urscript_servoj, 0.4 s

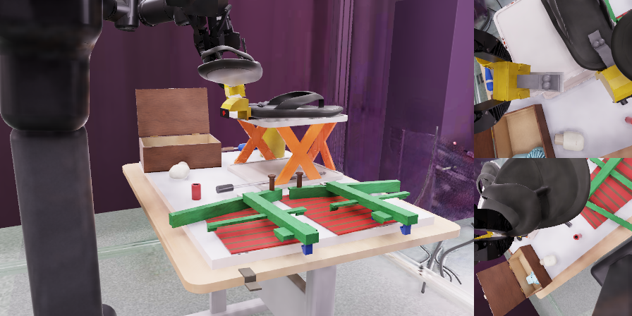R joints -86 -56 66 -130 24 -62 64, 302 -78 333, 23 41 -88, -74 66 11, 5. L joints -82 53 -83 -124 -17 44 -87, 457 168 248, 20 -2 -98, -88 43 -19, 54. Camera 0 -954 336, 37 90 -24, 92 -38 0
servoj([-1.4923, -0.9852, 1.1481, -2.2720, 0.4120, -1.0752, 1.1173]) # right
rq_move(240) # right
servoj([-1.4302, 0.9209, -1.4411, -2.1562, -0.2959, 0.7758, -1.5152]) # left
rq_move(110) # left

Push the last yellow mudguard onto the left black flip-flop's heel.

rq_move(255) # right
servoj([-1.4777, 0.8145, -1.4450, -2.0697, -0.2984, 0.7339, -1.5454]) # left
rq_move(220) # left
